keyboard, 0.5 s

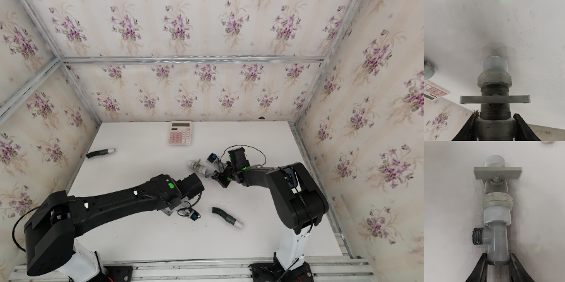R 19 765 437, -61 71 35, 52 2 86, 25. L -155 699 304, -24 86 45, -58 25 -78, 40. Camera 791, 1 77 64, 100 -1 0

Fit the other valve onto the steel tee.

R> x25 L> d16 f4 w6 k1 q16 l13 x40
